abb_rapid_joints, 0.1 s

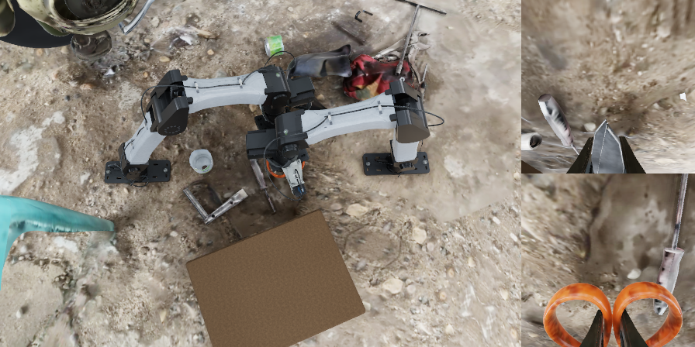R joints 93 109 89 -72 2 -104, -12 -53 92, 4 -4 -100, -29 96 -5, 16. L joints -76 128 112 -74 14 -93, 69 -28 74, -24 -6 -97, 30 -95 -2, 23. Camera -297 23 1026, 26 0 -96, -3 -100 -1
T_ROB_R: MoveAbsJ [92.8,109.2,88.9,-72.0,1.9,-104.0], vmax, fine, tool0;
T_ROB_R: g_MoveTo 15.7;
T_ROB_L: MoveAbsJ [-75.5,127.7,111.5,-74.1,14.1,-93.0], vmax, fine, tool0;
T_ROB_L: g_MoveTo 22.9;

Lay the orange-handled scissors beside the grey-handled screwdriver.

T_ROB_R: MoveAbsJ [92.9,109.5,89.9,-73.2,2.1,-103.5], vmax, fine, tool0;
T_ROB_R: g_MoveTo 0.0;
T_ROB_L: MoveAbsJ [-75.6,127.5,113.1,-74.8,13.8,-93.0], vmax, fine, tool0;
T_ROB_L: g_MoveTo 0.0;
